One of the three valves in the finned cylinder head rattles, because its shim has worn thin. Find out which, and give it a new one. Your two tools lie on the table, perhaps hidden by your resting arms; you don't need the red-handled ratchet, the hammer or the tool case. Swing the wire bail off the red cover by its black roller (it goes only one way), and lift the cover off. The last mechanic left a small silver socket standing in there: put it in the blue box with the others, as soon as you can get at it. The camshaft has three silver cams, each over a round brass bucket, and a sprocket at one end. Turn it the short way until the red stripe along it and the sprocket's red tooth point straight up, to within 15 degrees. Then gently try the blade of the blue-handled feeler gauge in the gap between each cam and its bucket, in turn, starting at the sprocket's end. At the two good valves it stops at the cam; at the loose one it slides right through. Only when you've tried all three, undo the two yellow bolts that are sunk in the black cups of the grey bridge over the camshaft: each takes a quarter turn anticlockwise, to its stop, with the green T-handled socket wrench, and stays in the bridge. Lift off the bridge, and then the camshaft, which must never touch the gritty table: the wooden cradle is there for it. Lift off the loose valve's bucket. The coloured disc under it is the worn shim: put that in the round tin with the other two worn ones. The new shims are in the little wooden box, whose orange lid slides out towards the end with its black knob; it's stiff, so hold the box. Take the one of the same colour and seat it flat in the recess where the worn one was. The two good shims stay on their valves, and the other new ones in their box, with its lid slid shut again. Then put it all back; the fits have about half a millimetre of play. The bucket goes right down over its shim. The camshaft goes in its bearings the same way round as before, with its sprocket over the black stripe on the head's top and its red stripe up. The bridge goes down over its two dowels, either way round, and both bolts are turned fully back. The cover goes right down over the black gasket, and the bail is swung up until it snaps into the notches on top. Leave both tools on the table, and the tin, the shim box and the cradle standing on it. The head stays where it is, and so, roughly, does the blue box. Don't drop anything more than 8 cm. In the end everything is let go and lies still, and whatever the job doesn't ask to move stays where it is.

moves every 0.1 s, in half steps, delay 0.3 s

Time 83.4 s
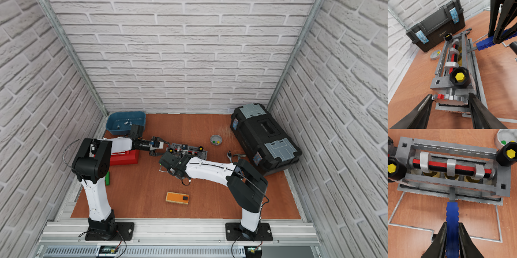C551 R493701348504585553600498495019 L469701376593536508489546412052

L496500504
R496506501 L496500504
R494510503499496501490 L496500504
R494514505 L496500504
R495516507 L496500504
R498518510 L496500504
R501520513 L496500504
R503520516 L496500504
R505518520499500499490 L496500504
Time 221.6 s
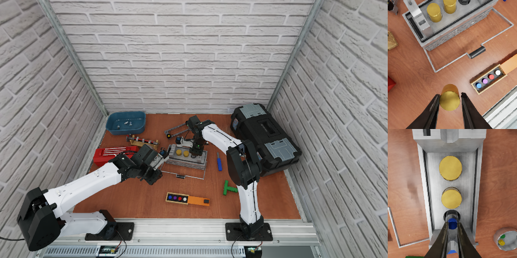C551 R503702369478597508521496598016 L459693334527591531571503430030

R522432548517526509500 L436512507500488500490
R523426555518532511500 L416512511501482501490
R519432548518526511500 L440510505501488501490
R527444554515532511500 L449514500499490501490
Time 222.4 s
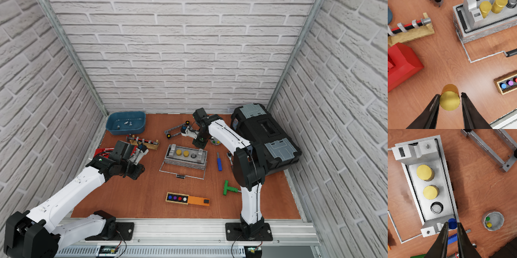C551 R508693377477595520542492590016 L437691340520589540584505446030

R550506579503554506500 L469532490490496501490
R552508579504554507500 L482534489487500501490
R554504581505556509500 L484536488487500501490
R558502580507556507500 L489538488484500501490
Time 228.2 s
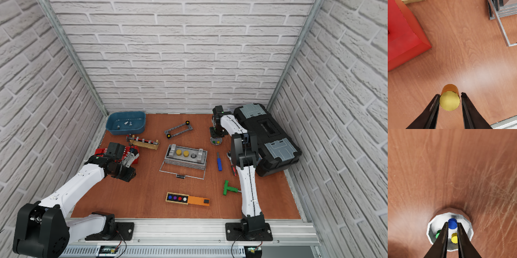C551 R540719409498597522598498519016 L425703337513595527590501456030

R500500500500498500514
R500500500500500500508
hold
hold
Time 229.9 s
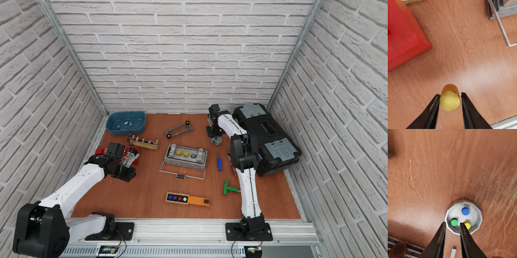C551 R532711406495596526597498526024 L425703337513595527590501456030

R429422481522476510500
R433420488523478511500
R431416486525478513500
R434420481525478513500
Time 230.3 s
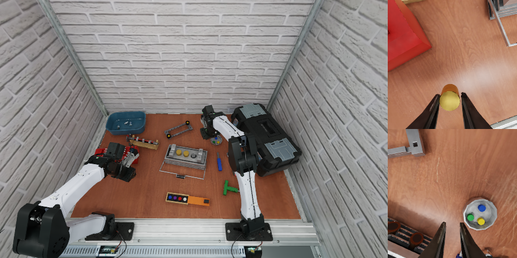C551 R523708401492596528594498535024 L425703337513595527590501456030

R429420469523474511500
R437424478523478511500
R436422477523476514500
R436424471523476514500
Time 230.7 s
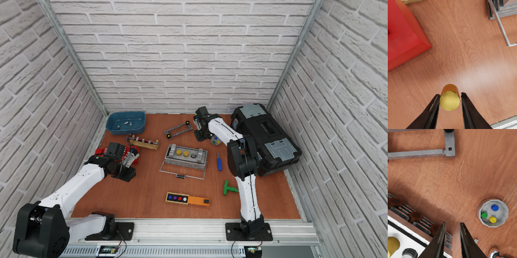C551 R512703394486594531589498546024 L425703337513595527590501456030

R430424461523474514500
R439428471521478514500
R439430469522478515500
R442434463522476515500
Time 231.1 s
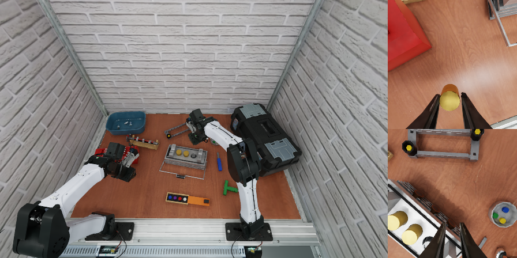C551 R504699388481592533584498555024 L425703337513595527590501456030

R438436449522472515500
R442434463521476514500
R442436463520476517500
R444444459519476515500
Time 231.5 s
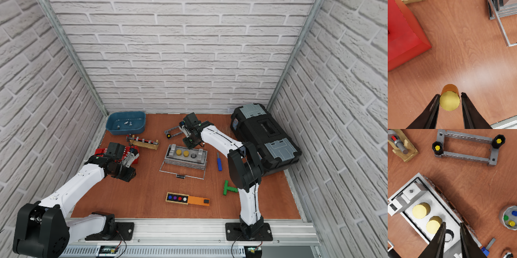C551 R495696378475591533576497565024 L425703337513595527590501456030

R441452443518472516500
R447450456516476515500
R449450455518476516500
R452452452518474516500
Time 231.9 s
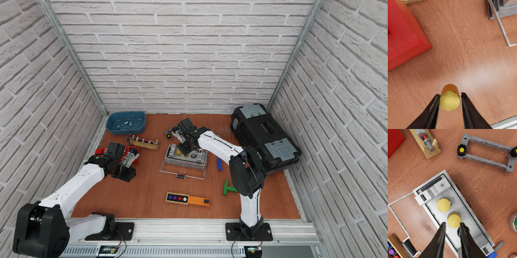C551 R488695369469589533568497573024 L425703337513595527590501456030

R447458435516470515500
R452456452515476516500
R454458452515476516500
R457462447515476516500
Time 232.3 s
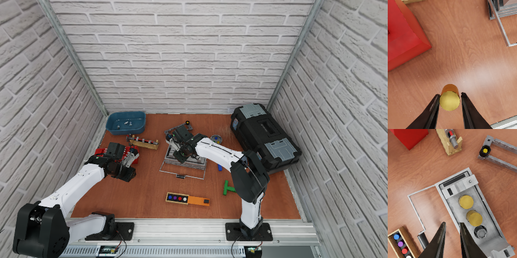C551 R482695359464589530558496581024 L425703337513595527590501456030

R455466433515472516500
R457462447513476518500
R460464450513476518500
R463468447510474518500
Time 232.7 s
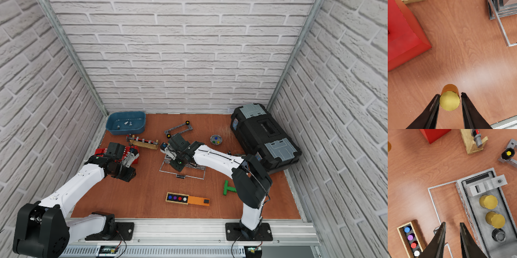C551 R478697349461588527550495587024 L425703337513595527590501456030

R464476430512470516500
R466470444509474516500
R467476446509476516500
R470480446509476516500
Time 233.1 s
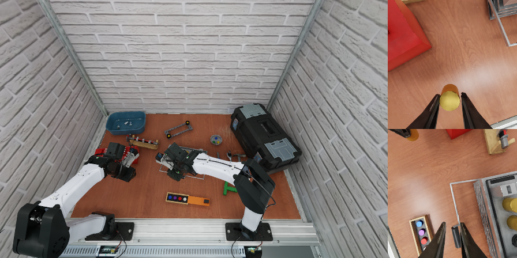C551 R475699337457588522537495593024 L425703337513595527590501456030

R472492431508472515500
R474484448508476515500
R475492458505480512500
R479498468504484510500
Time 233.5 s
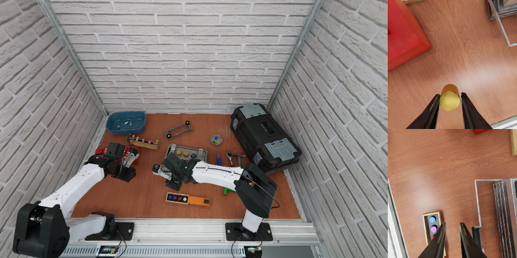C551 R473704325456588516525495597024 L425703337513595527590501456030

R482506468501484507500
R484514477498488504500
R485516489497492503500
R488522495499494501500
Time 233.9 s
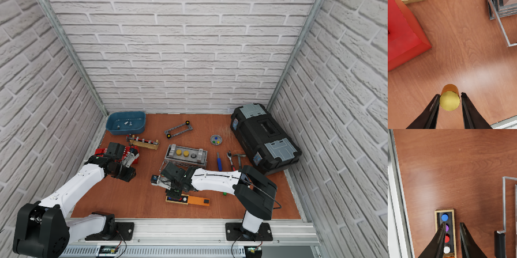C551 R473708318456589512517495598024 L425703337513595527590501456030

R489520494499494501500
R488510495500494503500
R486506496500496503500
R486504496
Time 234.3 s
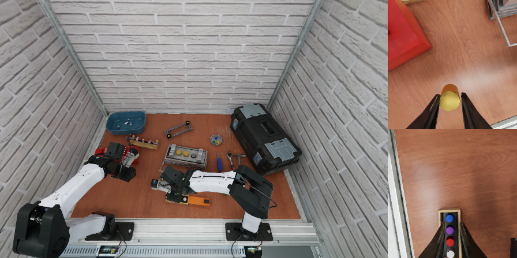C551 R474713317459591509515497599024 L425703337513595527590501456030

R487506498498496504500
R489506499498496504500
R489506499
R487500501
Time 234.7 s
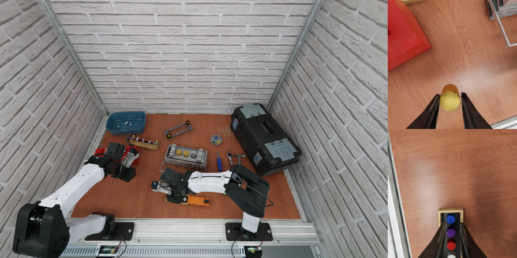C551 R474715316461592508514497599024 L425703337513595527590501456030

R487494501500496506500
R486490502501496507500
R486490502501496507500
R484490501501498507500
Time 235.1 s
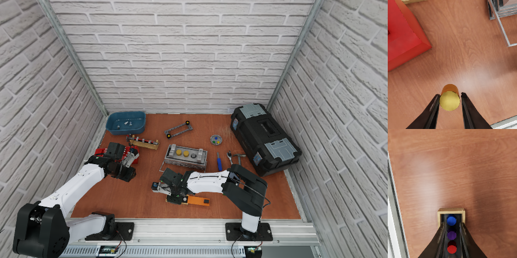C551 R474717316463592507514498599024 L425703337513595527590501456030

R486490502501498507500
R486490502501498507500
R489492502
R490492501
R493494501
R496494501
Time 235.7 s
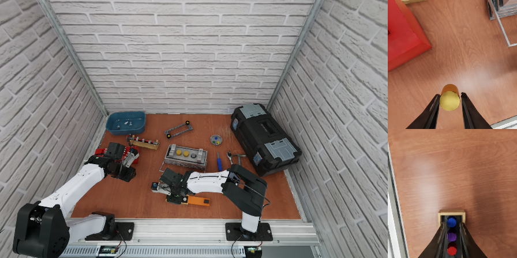C551 R473717316461592507513498599024 L425703337513595527590501456030

R499496501
R499496501
R499496501
R499496501
R499496501
R499496501
R499496501
R499496501
R499496501
R499496501
R500502500499500499500
R501508499
R503510497499500496500
R504516496497500494500
R507522496496500493500
R507524496496500493500
R507522496496500493500
R507518496497500494500
R504514496
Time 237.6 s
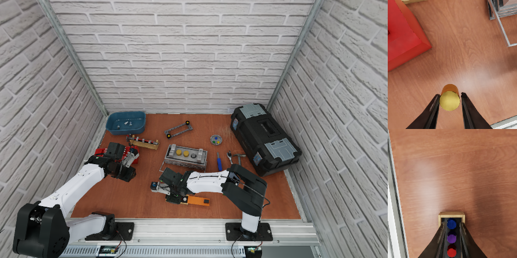C551 R473717316460592507513498599024 L425703337513595527590501456030

R504514496497500494500
R506514497
R506514497
R507510496
R504506496
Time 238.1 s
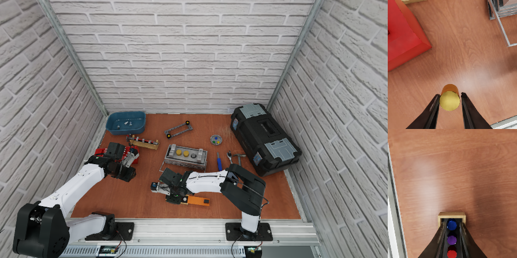C551 R473718316461592506513499599024 L425703337513595527590501456030

R503502497
hold
hold
hold
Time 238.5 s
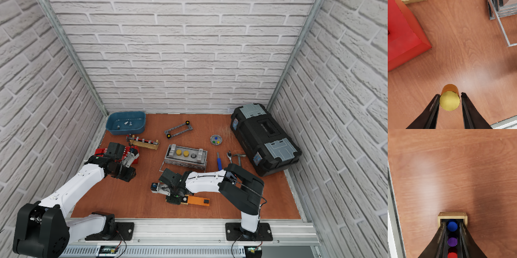C551 R473719315463593506513499599024 L425703337513595527590501456030

hold
R500502500500500500495
R500502500500500500495
R500500500500500500494
R500500500500500500494
R501498501500500500494
